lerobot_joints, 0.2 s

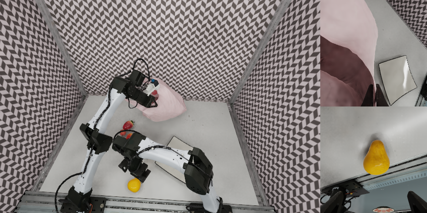R joints 67 115 102 -76 -14 94, 113 70 118, -23 11 -97, -46 -89 1, 92. L joints -27 138 164 -82 28 4, 442 -8 259, 22 -65 -73, -69 -63 36, 3. Camera -116 -48 881, 66 2 -75, 5 -100 2
{"right_j1.pos": 66.9, "right_j2.pos": 115.4, "right_j3.pos": 102.1, "right_j4.pos": -75.9, "right_j5.pos": -14.5, "right_j6.pos": 94.4, "right_grip.pos": 100, "left_j1.pos": -27.0, "left_j2.pos": 138.1, "left_j3.pos": 163.7, "left_j4.pos": -81.7, "left_j5.pos": 28.1, "left_j6.pos": 4.0, "left_grip.pos": 3}

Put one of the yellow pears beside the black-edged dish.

{"right_j1.pos": 67.0, "right_j2.pos": 115.5, "right_j3.pos": 101.3, "right_j4.pos": -75.4, "right_j5.pos": -14.6, "right_j6.pos": 94.5, "right_grip.pos": 100, "left_j1.pos": -27.0, "left_j2.pos": 138.1, "left_j3.pos": 163.7, "left_j4.pos": -81.7, "left_j5.pos": 28.1, "left_j6.pos": 4.0, "left_grip.pos": 0}
